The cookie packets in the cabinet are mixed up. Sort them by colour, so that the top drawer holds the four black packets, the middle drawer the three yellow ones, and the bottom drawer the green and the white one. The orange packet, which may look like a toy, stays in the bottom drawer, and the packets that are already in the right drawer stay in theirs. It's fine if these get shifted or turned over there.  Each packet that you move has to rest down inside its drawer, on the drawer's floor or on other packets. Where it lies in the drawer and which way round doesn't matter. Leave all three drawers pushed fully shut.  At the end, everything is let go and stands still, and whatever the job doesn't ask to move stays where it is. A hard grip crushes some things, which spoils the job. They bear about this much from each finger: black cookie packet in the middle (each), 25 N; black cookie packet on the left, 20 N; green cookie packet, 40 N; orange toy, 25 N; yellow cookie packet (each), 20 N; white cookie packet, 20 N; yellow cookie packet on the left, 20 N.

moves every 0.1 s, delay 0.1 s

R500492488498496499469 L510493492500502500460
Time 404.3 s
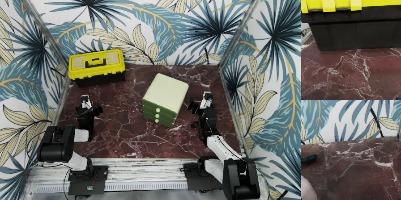C559 R571698373501521598600508497089 L410718375479529593598504521090

R500485476496492497469 L521486484499505500460
R499478466495489496483 L529480476499507500474
R497487475494490496500 L519487480498504500494
R491495477490488496500 L517496478495502500500
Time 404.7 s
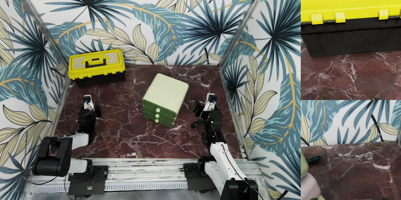C559 R572689364496517598600505503058 L419708371487524596599503512045

R489498475487486495500 L519503476492502500500
R489493468487485495500 L523498471493503500500
R490490474492488496500 L515499478494502500500
R484493476491486496500 L513502478493501501500
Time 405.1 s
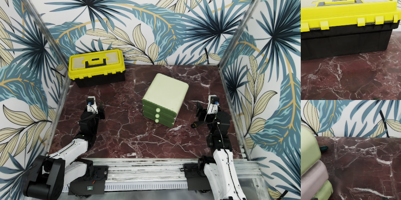C559 R571685357488525596599501512058 L428702364495524597600502505045

R480499477489485495500 L517505476491502502500
R479496474488484495500 L523496472493503501500
R484493479493488496500 L514495480495501501500
R482494479493488496500 L512494483495500501500
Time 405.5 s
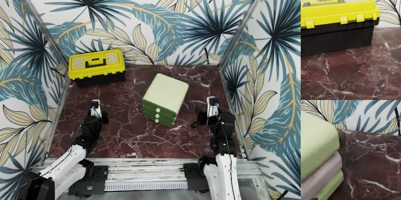C559 R567682351477533592597498525058 L436700357502527596600502497045

R479497479492487496500 L516492482495500501500
R476493477491485495500 L524487477496503501500
R473489476492484495500 L526482476498503500500
R471490476492483494500 L523482477498502501500
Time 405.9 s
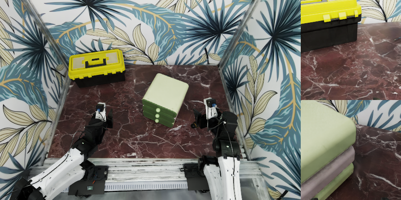C559 R561680345468540586593496536058 L446696350510530595599502489045

R472495477491484494500 L522486478498501501500
R473497477490484494500 L522490478497501502500
R476497477490486494500 L522489478498501501500
R479495477490487494500 L522488480498500501500
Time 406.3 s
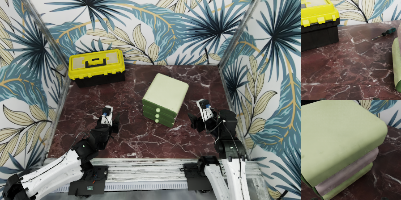C559 R552677339455547576585495553058 L458692342519531593598501480045

R479494477491487493500 L523489481499500501500
R479495477490487493500 L524491481499501501500
R480496478491488493500 L523492482499501501500
R482496479491489492500 L525491482500501500500
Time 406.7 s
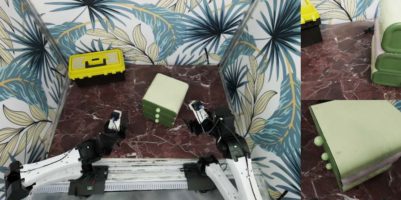C559 R543674332446555564574495567058 L469690335527534590596502471045

R482495479491489492500 L527490482500502499500
R483494480491490493500 L527491483500502499500
R483494480491490493500 L527491484500502499500
R484495480491491493500 L528490484500502499500
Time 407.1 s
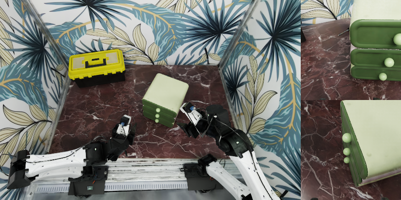C559 R536672326441563551562495578058 L481689328534535587593502463045

R485494480492492494500 L527491485500503499500
R492497486493495495500 L517491491
R495497488494497496500 L513492493501500499500
R496497489495497496500 L512492494
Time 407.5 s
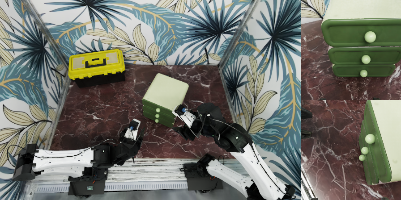C559 R531670321440569541554496584058 L489688324539536585591501458045

R494495489495496497500 L513492493501500499500
R495495490496497498500 L511492495
R496496492496498498500 L507493497501499499500
R497497492497498498500 L507493498502499500500
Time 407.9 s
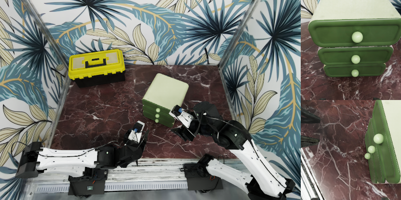C559 R528669319440572535548498587058 L494688321542536583589500455045

R498496493497498498500 L506494498502499500500
R498496494498499498500 L507493498502499499500
R498496494498498499500 L507492498501499499500
R498496494 L506491499
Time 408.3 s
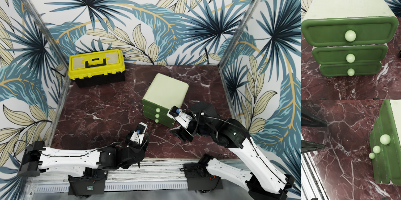C559 R526669317440573532546499589058 L497688319543537582588501453045

R500496496 L504491500
R500496496 L501493501
R501497497 L499495501
R501497497 L499494502
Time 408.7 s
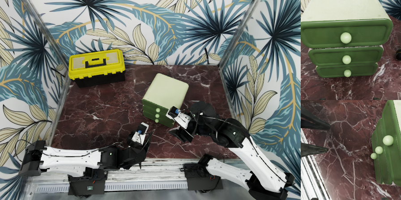C559 R526668317440574531545499589058 L498687319544537582588500453045

R502497497 L498495502
R502497498 L498495502
R502497498 L498495502
R502497498 L498495502
R502497498 L498495502
R502497498 L498495502
R502497498 L499495502
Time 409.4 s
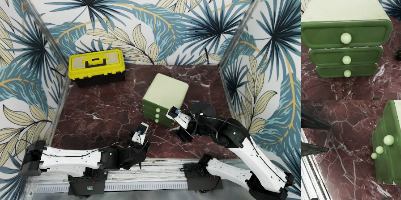C559 R526668317440574531545499589058 L498686319543536583589500454045

R501499499 L499497502
hold
hold
hold
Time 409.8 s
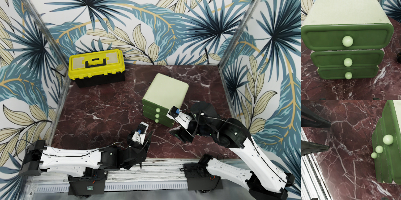C559 R526668316440574531545500589058 L498686319542536583589500455045

L502514506
L505528512
L508538515
L509545517500501501500
L513541516
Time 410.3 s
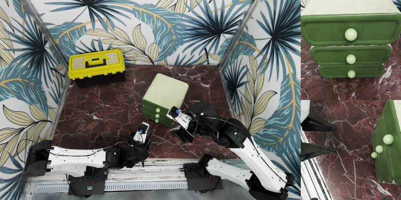C559 R526668316440574531545500589058 L498696323538537585591503458045

L515536515500502496500
L515535516500502496500
L515535516501503495500
L514534516501503495500
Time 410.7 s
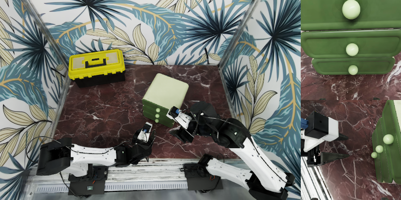C559 R526668316440574531545500589058 L502709329537537585591503459045

L513534515501503495500
L514532516501503495500
L513531516501503495500
L513530519501503496500
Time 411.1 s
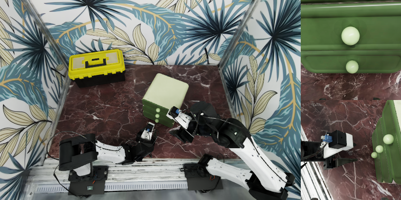C559 R526668316440574531545500589058 L504722335535538586592503460045

L514526519501503496500
L515519518501503495500
L518506519501504494500
L518497518502504494500
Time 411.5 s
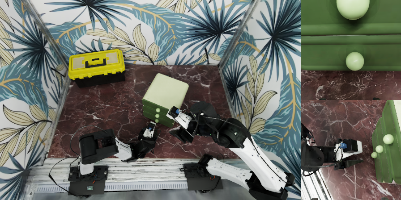C559 R526668316440574531545500589058 L507732341535538586592503461045

L516494517502504495500
L513497513501504497500
L508501508500504499500
L506502506500504500500
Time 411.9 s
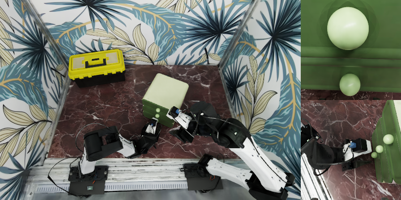C559 R526668316440574531545500589058 L510730346536535586592500461045

L505502506500504501500
L506502507500504501500
L506503508500504501500
L506504508500504501500
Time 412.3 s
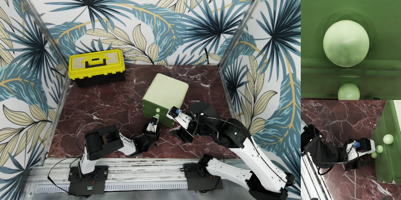C559 R526668316440574531545500589058 L511730348537535586592499461045

L505505505499504501500
L503505503500503501500
L502504501500503501500
L502505500500503502500
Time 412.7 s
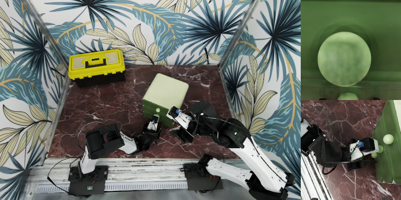C559 R526668316440574531545500589058 L512730350537535586592499461045

L501504500500503501500
L501503500500503501500
L501504500500503501500
L501503500500503501500
L501503500500503501500
L501504500500503501500
L501504500500503501500
L501504500499503501500
L501503500500503501500
L501503500500503501500
L501503500500503501500
L501504500500503501500
L501503500499503501500
L501503500
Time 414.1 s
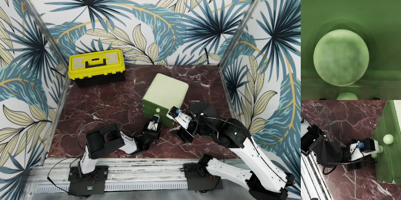C559 R526668316440574531545500589058 L512730350537535586592500460045

L501503500
L500502500
L500502500
L500503500
L500503500
L500502500
L500503500
L500502500
L498502501500502501472
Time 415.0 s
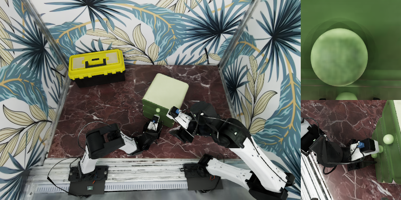C559 R526668316440574531545500589058 L512731350538535586592500460045

L497502501500502501472
L494502496500502501485
L493502489500502500494
L487503476500502500494
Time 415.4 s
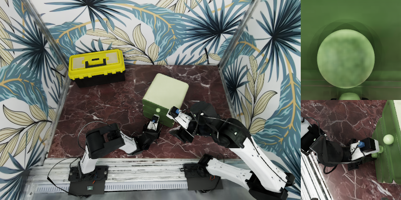C559 R526668316440574531545500589058 L512731350537535586592500460023

L481503467499502501494
L477503459499501501504
L476502458
L476502458
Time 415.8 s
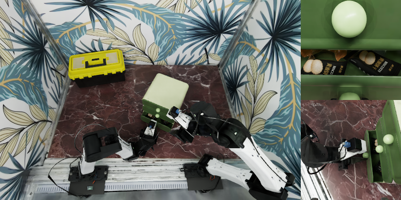C559 R526668316440574531545500589058 L507730339538534586591500460023

L477502458
L478502460
L480502463
L483502471
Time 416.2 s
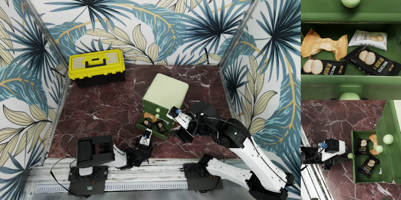C559 R526668316440574531545500589058 L501730327538534586592500460023

L485502475
L487502479
L488502481
L489502484
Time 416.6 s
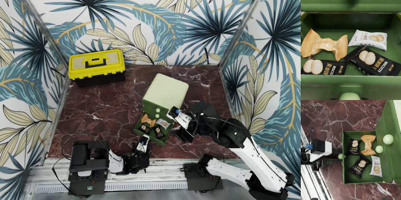C559 R526668316440574531545500589058 L498730320538534586592500460023

L490502486
L492502489
L492502489
L492502489
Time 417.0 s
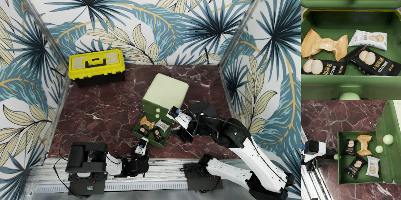C559 R526668316440574531545500589058 L497730317537534586592500460023

L491502488
L491502489
L493502492
L494502495
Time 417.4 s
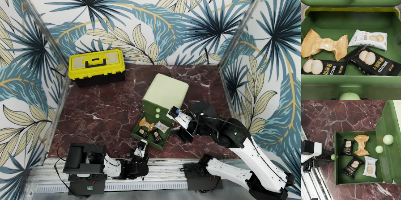C559 R526668316440574531545500589058 L496730315537534586592500460023

L495502496
L495502496
L495502496
L495502497
L495502497
L496502497
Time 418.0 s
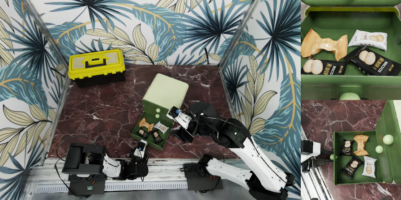C559 R526668316440574531545500589058 L496730315538534586592500460023

L496502498
L496502498
L496502498
L497502498
L497502498
L497502498
L498502498
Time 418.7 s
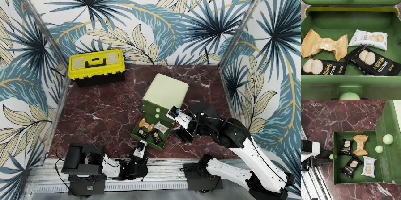C559 R526668316440574531545500589058 L495730314538534586592500460023

L498502499
L498502499
L498502499
L498502499
L498502499
L498502499
L498502499
L498502499
L499502499
L499502499
L500502499
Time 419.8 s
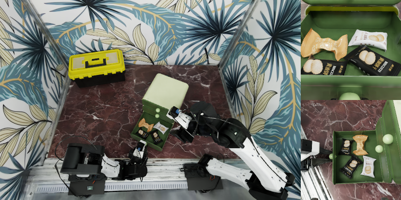C559 R526668316440574531545500589058 L495730314538534586591500459023

R496514501494505495500 L499502499500501501521
R491528503489511491500 L500502499500501501521
R488541505485516488500 L500501500500500501514
R490548508484520486500 L501500500
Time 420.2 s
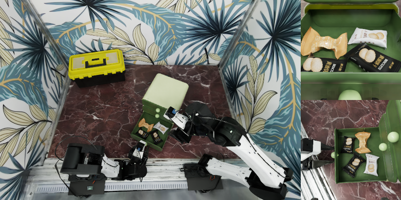C559 R523673316446580527549504587058 L495731314539535585591500459043

R492549510484523487500
R491547510485523487500
R491544509486523489500 L498497495
R489544508486523488500 L494495488500500499500
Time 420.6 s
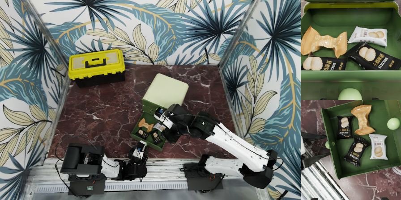C559 R519689318466592520565509575058 L494731313539536585591501458043

R489546508485522488500 L491493484
R489546507485522488500 L486492485
R492543506488519490500 L485496493502496501500
R494538504491516492500 L487499500503495502500
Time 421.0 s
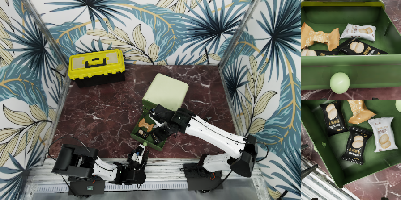C559 R514703320482598510580508559058 L494729306543537582589498454043

R496532502493512494500 L490499505503495501500
R498526501494509495500 L493498506503496500500
R500523500496506496500 L495497505503496500500
R502521499497504497500 L495497505503496500500
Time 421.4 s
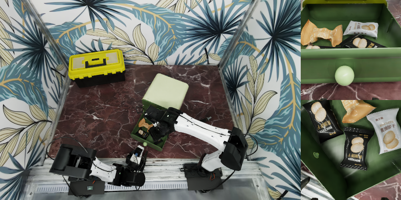C559 R512710321487599507586507551058 L492730306542538583589499455043

R503520498497503498500 L496497505503497500500
R503518498498502498500 L497496505503497499500
R503517498498502498500 L497496505503497499500
R503517498498501498500 L497496504503497499500
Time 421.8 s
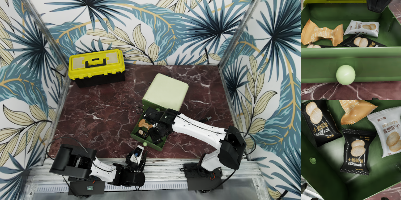C559 R511714321487599507586508550058 L492730306541538583590500455043

R503517498498501498500 L497496504503497499500
R504516498498501497500 L497496504503497499500
R504513497497501497500 L497496505503497500500
R505510497497501497500 L497496505503497500500
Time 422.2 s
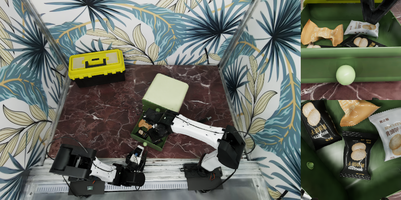C559 R511717322487599507586508550058 L492730306541537583590500456043

R505509497498501498500 L497497504503497500500
R506508496498501498500 L498497503502498500500
R506508496498501497500 L498497503502498500500
R507507496497501497500 L498497503502498500500
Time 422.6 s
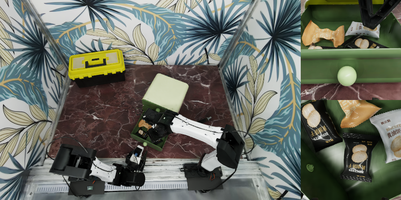C559 R511717322487599507587508549058 L492730307541537583590500456043

R506506496498501497500 L498497503502498500500
R506506496498501497500 L498497503502498500500
R506506496498501497500 L498497504502498500500
R506506496498501497500 L498497503502498500500
R506506496498500497500 L498498503
R506506496498500497500 L498498502
R506506496498500497500 L498498502
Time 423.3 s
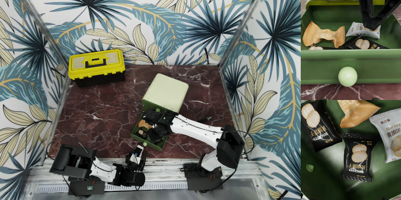C559 R511718322487599507587508549058 L492729307541536584590500456043

R506506496498500497500 L498498502
R506506497498500497500 L498498502
R506506496498500497500 L498498503
R505505497498500498500 L498498502
R505505497 L498498502
R504504498 L499498502
R504504498 L498498503
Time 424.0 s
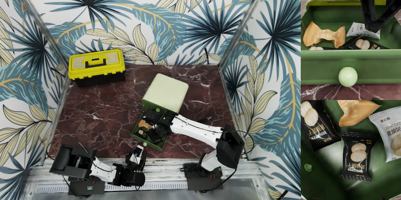C559 R511718321488599506587507549058 L492729307540536584590500457043

R504503498 L498498502
R504503498 L499498502
R504503498 L499498502
R504503498 L499498502
R504503498 L499498502
R503502499 L499498502
R502501500 L498498502
R501501500 L499498502
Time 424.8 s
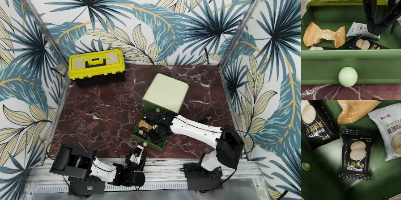C559 R512719321489599505587507549058 L492729307540536584590500457043

L498498502
R500503501 L499498502
R499505503500500498500 L499498502
R499506504 L498498502
R498507506 L499498502
R498505508502499499500 L499498502
R497504508 L498498503
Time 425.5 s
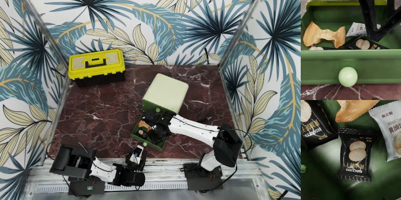C559 R512721321491600504587506549058 L492729307540536584590500457043

R497504509 L499498502
R498505510502498499500 L499498502
R498505510502498498500 L499498502
R498506510503499498500 L498498502
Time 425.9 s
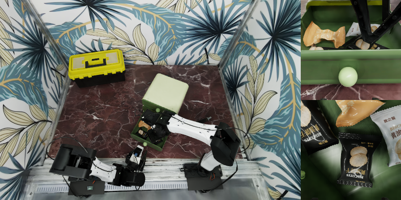C559 R511723322492600504587506549058 L492729307540536584590500457043

R497506510503499499500 L499498502
R497503510503499500500 L499498502
R498505508503499500500 L498498502
R500506507503499499500 L499499502
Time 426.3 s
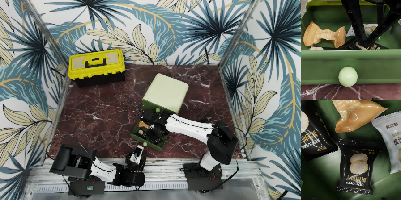C559 R510725323491600504587505550058 L492729307540536584590500457043

R501506506 L499498502
R501508506 L499498502
R501509506 L499498502
R501508505 L499498502
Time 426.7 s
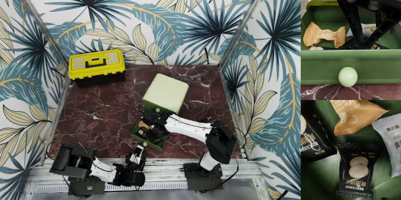C559 R510726323492600505587505550058 L492729307540536584590500457043

R501508506 L499498502
R501508506 L499498502
R501507506 L499498502
R501508506 L499499502
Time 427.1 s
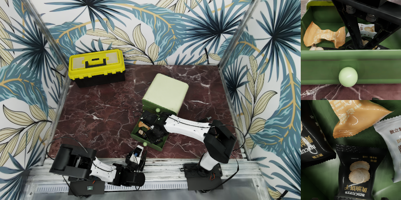C559 R510729323492600505586505550058 L492729307540536584590500457043

R501509506 L499499501
R502508505
R502508506
R501508506 L499499502
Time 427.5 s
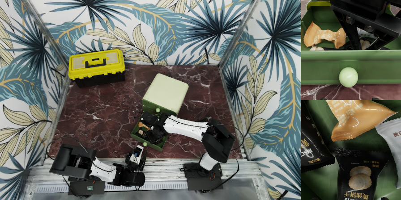C559 R510731323492600505586505550058 L492729307540536584590500457043

R501507506 L499499502
R501508505
R501509505
R502508505
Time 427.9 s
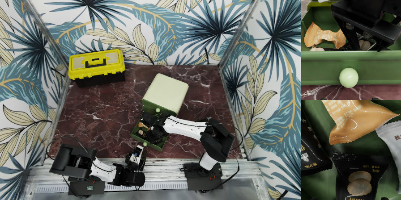C559 R509732324491599506587505550058 L492729307540536584590500457043

R502510504
R501510504
R501509503
R501509503
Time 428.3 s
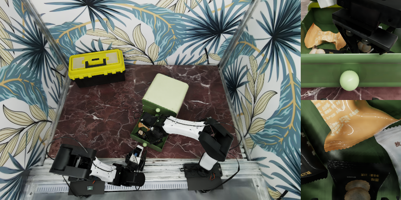C559 R509735325491599506587505550058 L491729307540536585590500457043

R501510503
R502509503
R502507503
R502504503
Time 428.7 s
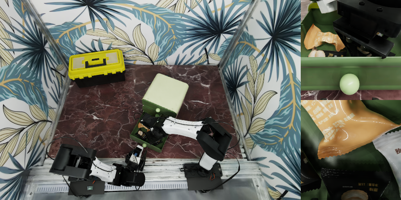C559 R509737325491599506587504550058 L491729307540536585590500457043

R502502503
R502503502
R502503502
R502502502
R502503502
R502502502
R502502502
R502502502
R502502502
R502502503
R502502502
R502502502
R502502502
R502502502
R502502502
R502502502
R502502502
